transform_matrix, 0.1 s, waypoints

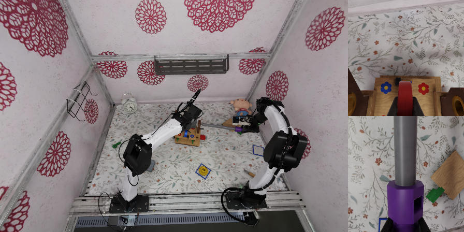R 351 -360 161, 13 23 -96, 97 -21 8, 22. L 421 -27 186, 69 -13 -71, -19 -98 0, 14. Camera -133 65 891, 64 -1 -77, -3 -100 -1
right matrix: 0.181 0.975 0.131 0.351 0.950 -0.207 0.233 -0.360 0.254 0.082 -0.964 0.161; gripper: 0.022
left matrix: 0.700 -0.192 0.688 0.421 -0.141 -0.981 -0.131 -0.027 0.700 -0.005 -0.714 0.186; gripper: 0.014

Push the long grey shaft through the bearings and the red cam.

right matrix: 0.176 0.974 0.145 0.353 0.954 -0.205 0.221 -0.359 0.244 0.099 -0.965 0.163; gripper: 0.000
left matrix: 0.702 -0.197 0.685 0.420 -0.138 -0.980 -0.140 -0.028 0.699 0.004 -0.715 0.186; gripper: 0.000
